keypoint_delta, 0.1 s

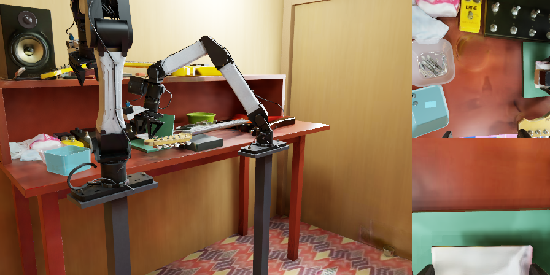R -240 254 1288, -22 97 -13, -68 -5 74, 79. L -374 39 1088, -20 87 46, 70 -20 69, 55. Camera 312, 0 21 98, 100 0 0

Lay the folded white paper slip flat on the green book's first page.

R497518505487501507503498507 L500500500497501497503499503
